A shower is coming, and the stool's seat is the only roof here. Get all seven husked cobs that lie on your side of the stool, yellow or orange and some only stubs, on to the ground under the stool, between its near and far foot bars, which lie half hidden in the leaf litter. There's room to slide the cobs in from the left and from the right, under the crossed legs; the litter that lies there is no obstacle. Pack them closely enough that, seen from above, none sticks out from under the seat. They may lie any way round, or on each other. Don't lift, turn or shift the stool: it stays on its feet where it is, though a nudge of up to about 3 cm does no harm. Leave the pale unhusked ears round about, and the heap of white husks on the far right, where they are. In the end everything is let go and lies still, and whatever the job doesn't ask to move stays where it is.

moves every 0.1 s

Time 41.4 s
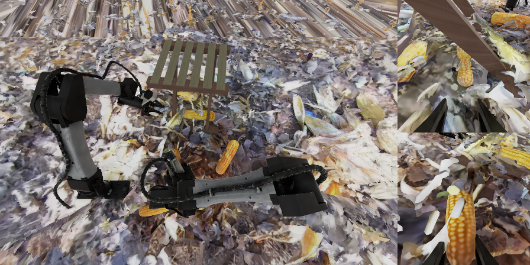C564 R474642287476564573591489539036 L449648353591542495494501400042

R518465515494491505490 L492488468492493513500
R518466515494491505490 L497479467495492514500
R519467515495490506490 L503480468497493514500
R520468514496490506490 L507487468496494514500
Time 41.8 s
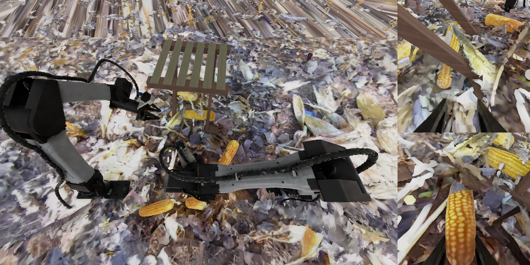C564 R485637293473569567588489547036 L449640341587550497499497400042

R521470515496490507490 L508495467495495513526
R519470515496490507490 L508499467495495513526
R519471515497489508490 L508500466495495512513
R519472514498489508490 L509499467496495512500
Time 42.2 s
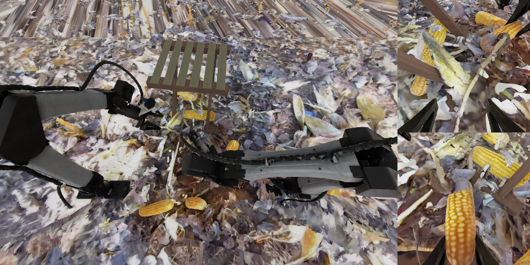C564 R496634299469573561584491554036 L454636328582558495500492400068

R520473513498489508490 L509499467497495511500
R519473514498489509490 L509499467498495511500
R519474514499489509490 L509501467498495510500
R520475514500488509490 L509502468498496510500
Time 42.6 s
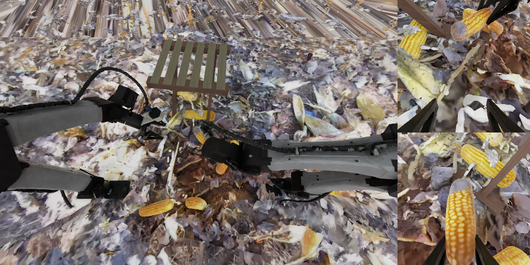C564 R507632304465575555580494560036 L459634314577563493500489401068

R519477513500487509490 L509504469498496509500
R519477514501487510490 L509504470498496509500
R518478514502487510490 L509505469498495508500
R518478514502487510490 L510504470499495507500
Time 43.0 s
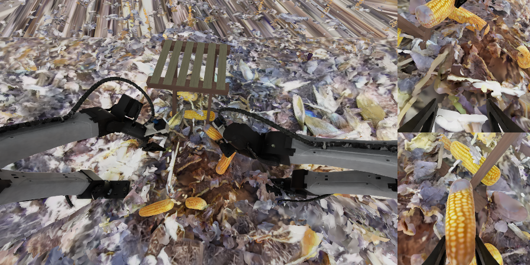C564 R519631309460577550575497566036 L463633301573567489498486401068

R517479514503487511490 L510505470499495506500
R516479515504486511490 L511505472499495506500
R515481516505486511490 L511505472499495505500
R513481517506485511490 L512505473500495504500
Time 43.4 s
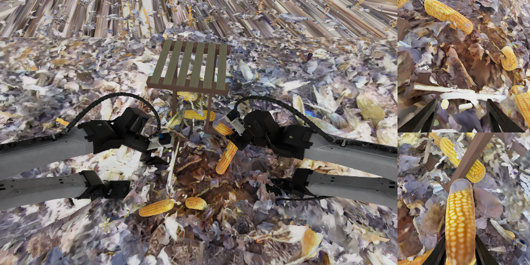C564 R531631316455576546572500570036 L467633287570569484495483402068

R510483519506485511490 L512505473500495503500
R507484520507484512490 L513505474500495502500
R503485524508483512490 L514506475500494502500
R501487526509482512490 L515506475500494501500
